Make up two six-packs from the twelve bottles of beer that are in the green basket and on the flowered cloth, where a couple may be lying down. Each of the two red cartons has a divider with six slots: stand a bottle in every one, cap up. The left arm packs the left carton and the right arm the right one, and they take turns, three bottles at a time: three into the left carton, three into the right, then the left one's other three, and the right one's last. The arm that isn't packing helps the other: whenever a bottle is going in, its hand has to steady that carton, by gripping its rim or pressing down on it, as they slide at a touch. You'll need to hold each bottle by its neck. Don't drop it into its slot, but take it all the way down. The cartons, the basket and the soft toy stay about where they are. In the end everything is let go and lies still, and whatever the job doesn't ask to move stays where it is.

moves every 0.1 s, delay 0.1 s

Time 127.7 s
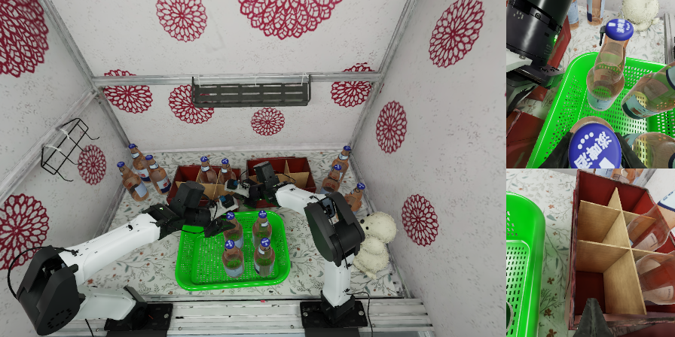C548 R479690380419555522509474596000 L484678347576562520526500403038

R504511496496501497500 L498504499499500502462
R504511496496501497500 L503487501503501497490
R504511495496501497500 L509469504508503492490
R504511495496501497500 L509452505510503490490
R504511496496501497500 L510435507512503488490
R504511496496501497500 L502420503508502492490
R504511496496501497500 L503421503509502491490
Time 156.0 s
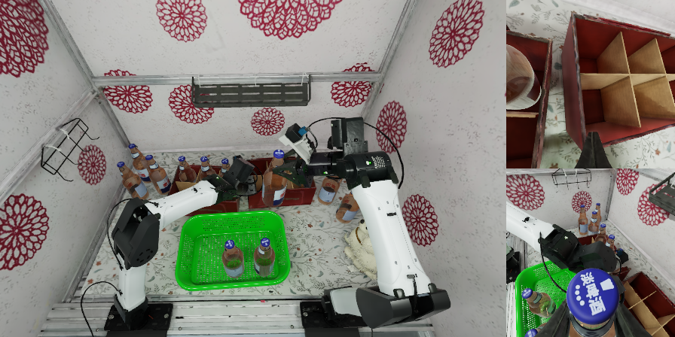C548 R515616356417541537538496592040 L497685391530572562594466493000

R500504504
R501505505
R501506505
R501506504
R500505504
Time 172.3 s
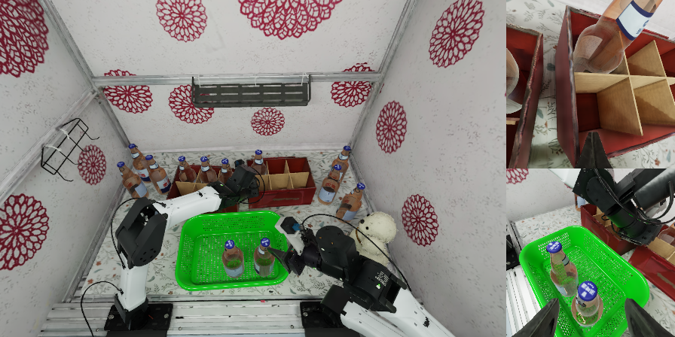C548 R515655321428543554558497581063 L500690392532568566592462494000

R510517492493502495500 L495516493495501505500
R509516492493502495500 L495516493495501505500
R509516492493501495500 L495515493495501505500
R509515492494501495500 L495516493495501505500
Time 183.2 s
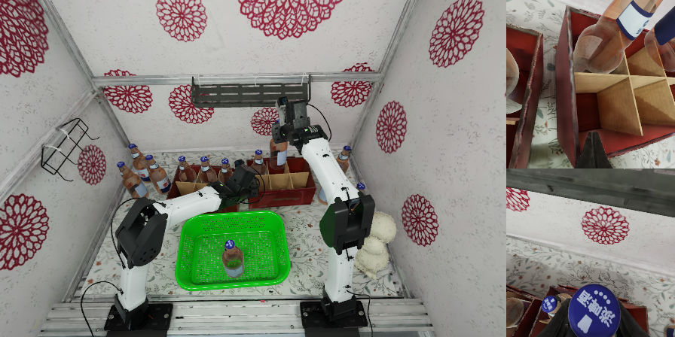C548 R524641424479554581596497527037 L500690392532568566592462494000

R505479503508503503490 L495516493495501505500
R505479502508502503490 L495516493495501505500
R505484500506503503490 L495515493495501505500
R506487497504502502490 L495516493495501505500
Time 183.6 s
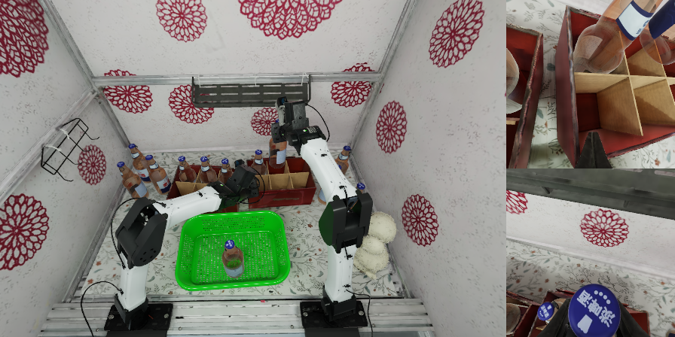C548 R524641426479552582596497527037 L500690392532568566592462494000

R506489495503502502490 L495516493495501505500
R506486495504502502490 L495516493495501505500
R506482495505502502490 L495516493495501505500
R506476495505502502490 L495516493495501505500
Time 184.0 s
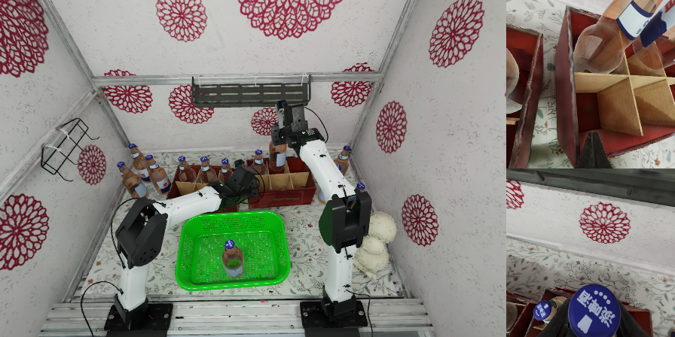C548 R524645426479554581596497526037 L500690392532568566592462494000

R506472495506502502490 L495516493495501505500
R505471495507502502490 L495516493495501505500
R505471495506502502490 L495516493495501505500
R505472495506502502490 L494516493495501505500
R505472495506502502490 L495516493495501505500
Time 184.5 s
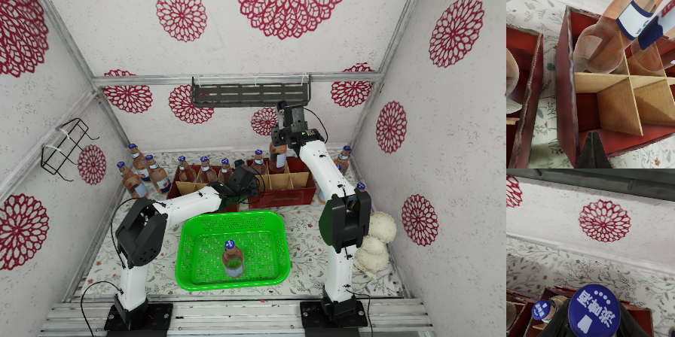C548 R524646426480555581597498526037 L500690392532568566592462494000

R504474495506501502490 L495516493495501505500
R502479496505501501490 L495516493495501505500
R500488499503500501490 L495516493495501505500
R498498502 L494516493495501505500
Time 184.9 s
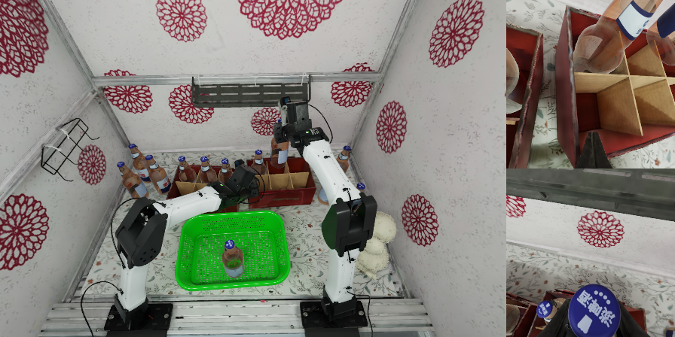C548 R526639424480550584597498524037 L500690392532568566592462494000

R497505505 L495516493495501505500
R497506505 L495516493495501505500
R497505505 L495515493495501505500
R498508507501499500490 L495515493495501505500
R498511508 L495516493495501505500
R499517509 L495516493495501505500
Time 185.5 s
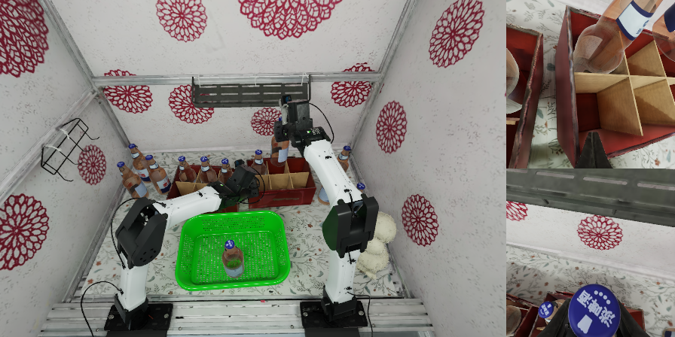C548 R526637424480549585597498524037 L500690392532568566592462494000

R500523509 L495515493495501505500
R500529508 L495516493495501505500
R501533505 L495516493495501505500
R501531504 L495516493495501505500
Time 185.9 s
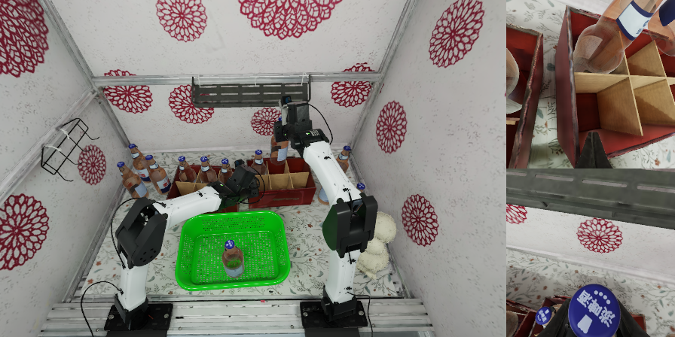C548 R526639426480547586597498524037 L500690392532568566592462494000

R500527503 L494516493495501505500
R500523502 L495516493495501505500
R499519502 L495516493495501505500
R500516501 L495516493495501505500
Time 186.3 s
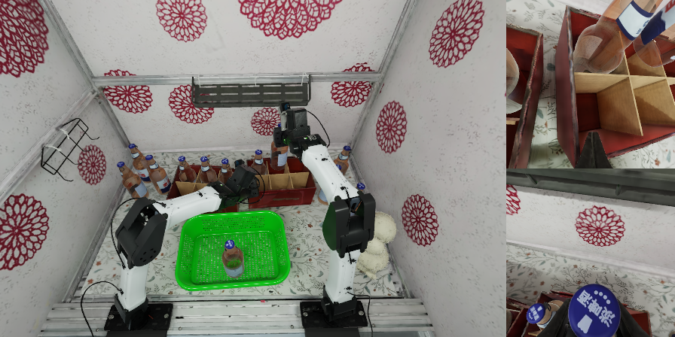C548 R526646426481550585597498524037 L500690392532568566592462494000

R500513500 L495516493495501505500
R500512499 L495516493495501505500
R500512498500499500490 L495516493495501505500
R500511497 L495516493495501505500
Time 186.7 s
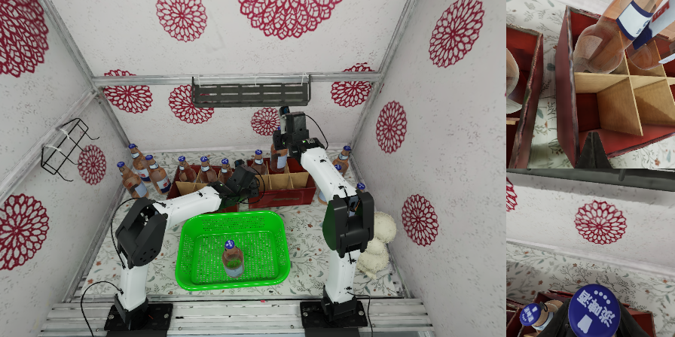C548 R526650427481550585597498524037 L500690392532568566592462494000

R500508496 L495516493495501505500
R500506497 L495516493495501505500
R500505497 L495516493495501505500
R500504496 L495516493495501505500
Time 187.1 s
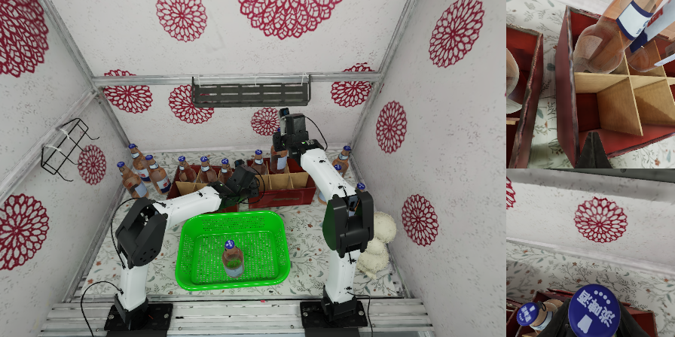C548 R526651427481550584597498524037 L500690392532568566592462494000

R500504496 L495516493495501505500
R500504496 L495516493495501505500
R500502496 L495515493495501505500
R500497497 L494516493495501505500
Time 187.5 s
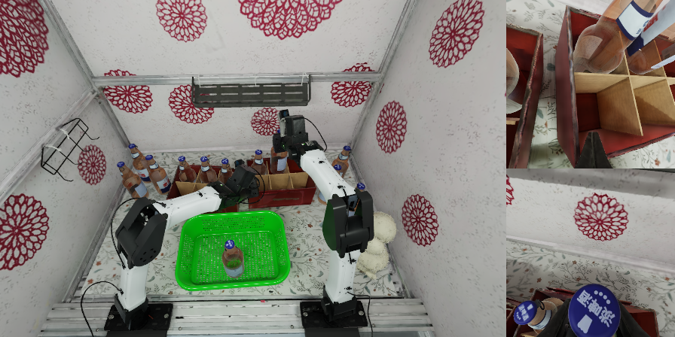C548 R526654426481551584597498524037 L500690392532568566592462494000

R500492499 L495516493495501505500
R500490499 L495516493495501505500
R500491500 L495516493495501505500
R500495501 L495515493495501505500
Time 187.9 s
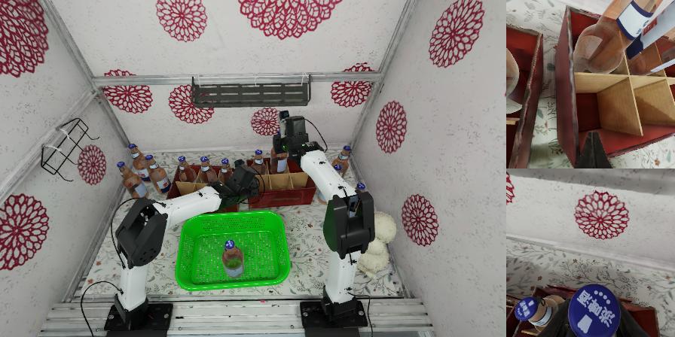C548 R526653426480551584597498524037 L500690392532568566592462494000

R500499502 L495516493495501505500
R500502503 L495516493495501505500
R500502503 L495516493495501505500
R499505507502500500490 L494516493495501505500
R498507511503500500490 L495516493495501505500
R498517512504500501490 L495516493495501505500
